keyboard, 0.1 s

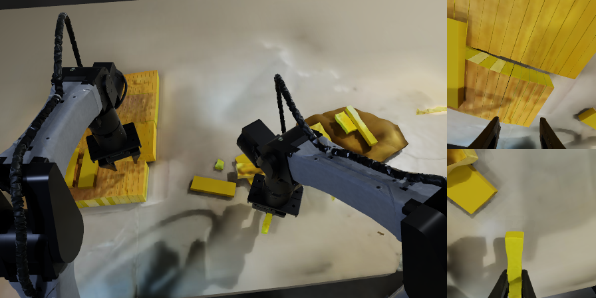R 103 655 256, 0 100 -1, 95 0 -31, 16. L -226 622 357, 0 100 -4, 92 1 39, 45. Camera 707, 0 84 54, 100 0 0

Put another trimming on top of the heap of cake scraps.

R> d7 r5 w7 q2 x2 L> d8 s1 q2
